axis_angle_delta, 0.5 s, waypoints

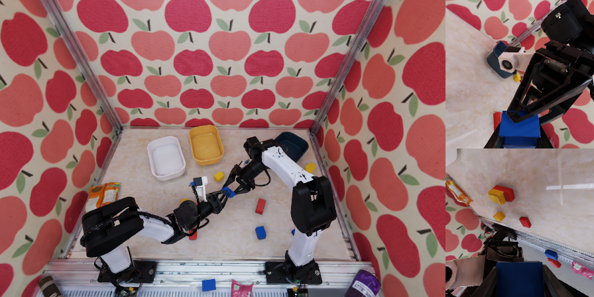R 263 -72 167, -29 67 -69, -37 -74 -56, 47. L 250 -56 166, 65 -76 -4, -42 -41 81, 31. Camera -115 -41 894, 63 0 -78, 0 -100 1

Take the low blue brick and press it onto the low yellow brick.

right position: 0.0 0.0 0.0; rotation: -0.57 -0.75 0.33 0.5; gripper: 7.0
left position: -0.1 -0.1 -0.1; rotation: 0.07 0.83 -0.55 0.6; gripper: 2.3
